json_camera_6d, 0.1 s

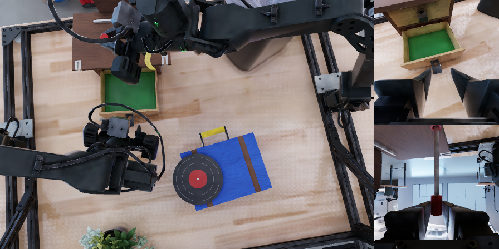R -169 -178 505, -92 -9 39, -17 97 -18, 17. L -153 7 642, 8 -51 86, 98 20 2, 40. Camera 697, 0 -18 -98
{"right": {"position": [-0.169, -0.178, 0.505], "rotation": [0.364, 0.230, 0.903, -0.173, 0.969, -0.177], "gripper": 0.017}, "left": {"position": [-0.153, 0.007, 0.642], "rotation": [0.179, -0.840, -0.513, 0.980, 0.196, 0.021], "gripper": 0.040}}

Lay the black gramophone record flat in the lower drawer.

{"right": {"position": [-0.169, -0.178, 0.505], "rotation": [0.363, 0.230, 0.903, -0.171, 0.969, -0.177], "gripper": 0.007}, "left": {"position": [-0.146, 0.005, 0.639], "rotation": [0.381, -0.695, -0.610, 0.896, 0.439, 0.059], "gripper": 0.041}}
